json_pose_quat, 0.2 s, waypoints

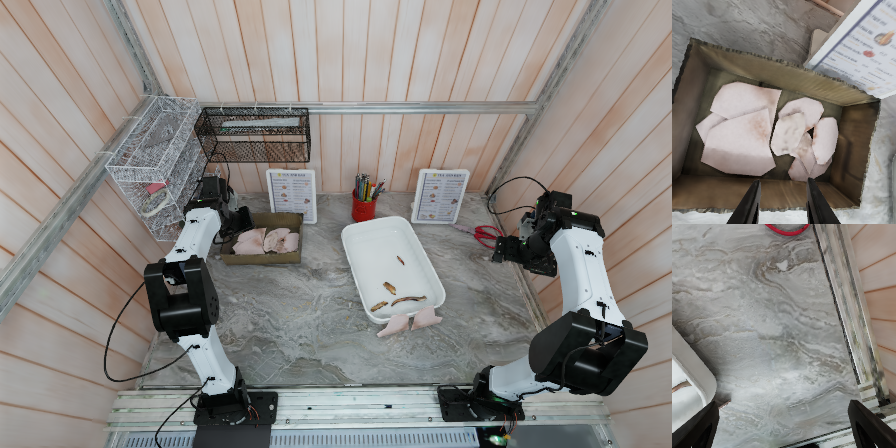R 294 -415 199, 24 -9 -97, -36 -93 0, 94. L 473 328 147, 49 -17 -85, 20 -93 30, 33. Camera -110 52 879, 63 0 -78, -1 -100 -1
{"right": {"position": [0.294, -0.415, 0.199], "rotation": [0.022, 0.976, -0.179, 0.125], "gripper": 0.094}, "left": {"position": [0.473, 0.328, 0.147], "rotation": [0.123, 0.953, 0.136, 0.239], "gripper": 0.033}}

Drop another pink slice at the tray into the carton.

{"right": {"rotation": [0.023, 0.975, -0.180, 0.125]}, "left": {"position": [0.428, 0.267, 0.145], "rotation": [0.103, 0.972, 0.028, 0.208], "gripper": 0.034}}
